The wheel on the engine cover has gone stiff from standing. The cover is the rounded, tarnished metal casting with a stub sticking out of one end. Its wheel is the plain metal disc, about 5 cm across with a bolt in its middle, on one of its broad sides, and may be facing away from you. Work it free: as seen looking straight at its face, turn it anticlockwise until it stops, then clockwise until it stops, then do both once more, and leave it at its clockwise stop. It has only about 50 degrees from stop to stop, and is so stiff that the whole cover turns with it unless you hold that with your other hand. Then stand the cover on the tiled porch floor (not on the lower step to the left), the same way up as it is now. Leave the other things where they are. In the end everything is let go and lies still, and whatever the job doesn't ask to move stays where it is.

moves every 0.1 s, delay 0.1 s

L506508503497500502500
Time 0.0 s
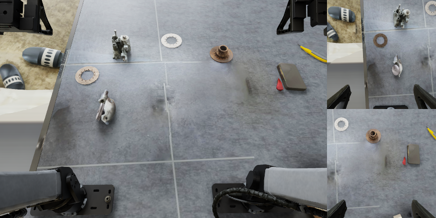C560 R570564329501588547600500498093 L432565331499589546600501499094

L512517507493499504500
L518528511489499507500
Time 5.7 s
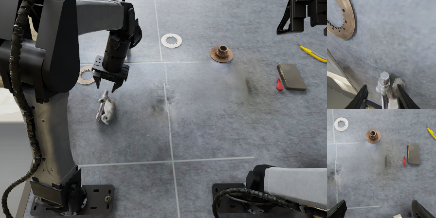C560 R570564329501588547600500498093 L453630341460590482591539491041

L498512502
L498510502
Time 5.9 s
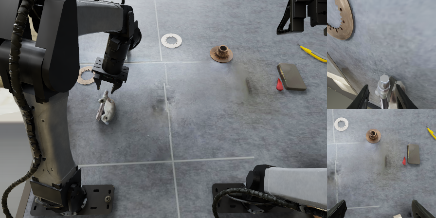C560 R570564329501588547600500498093 L452631341460590482591539491041

L498511502
L497511502
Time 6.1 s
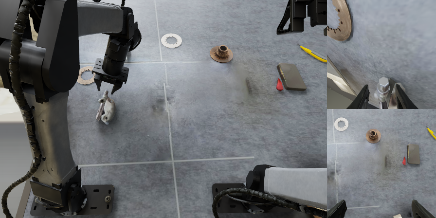C560 R570564329501588547600500498093 L452632341460590483592539492041

L498510501
L498508501
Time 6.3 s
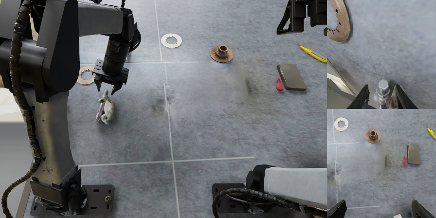C560 R570564329501588547600500498093 L452634341460590483592539492041

L499505501
L499504502
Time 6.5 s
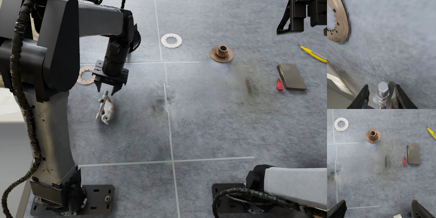C560 R570564329501588547600500498093 L452634342460590483592539492041

L499504501
L499504501
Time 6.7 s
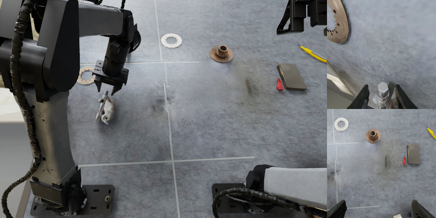C560 R570564329501588547600500498093 L452634342460590483592539492041

L499504501
L499504501
L499504501
L499504500
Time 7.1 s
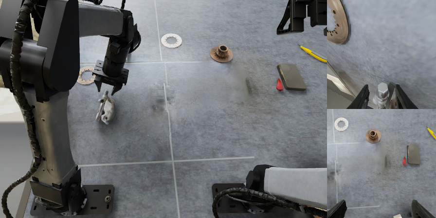C560 R570564329501588547600500498093 L452634342460590483592539491041

L499503500
hold
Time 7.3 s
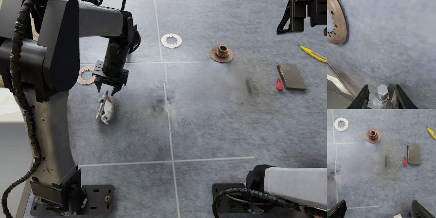C560 R570564329501588547600500498093 L452635342460590483592539491041

hold
hold
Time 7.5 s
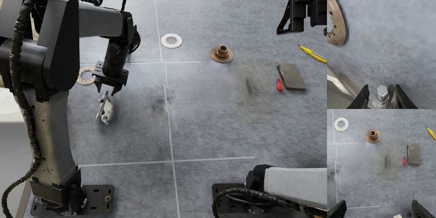C560 R570564329501588547600500498093 L452635342460590484592539490041

hold
L500499500500500500460
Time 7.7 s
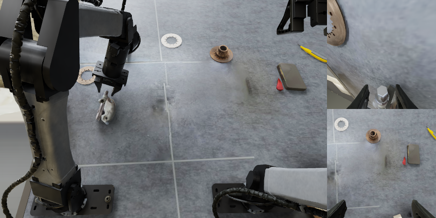C560 R570564329501588547600500498093 L452635342460590484592539490041

L500499500500500500460
L500499500500500500483
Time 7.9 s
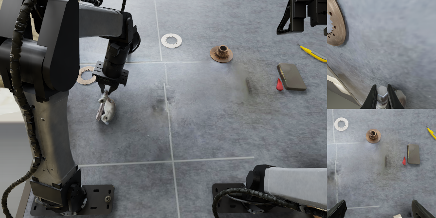C560 R570564329501588547600500498093 L452635342460590484592539490013

L500499499500500500487
L500499499500499500487
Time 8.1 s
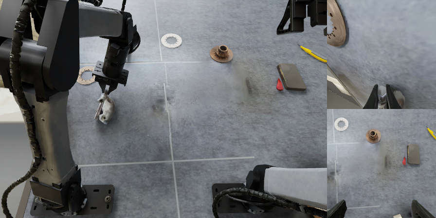C560 R570564329501588547600500498093 L452635342460590484592539490013

L500499499500499500487
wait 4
L504490495500500500490
L508481491500501500490
L511479487500509501490
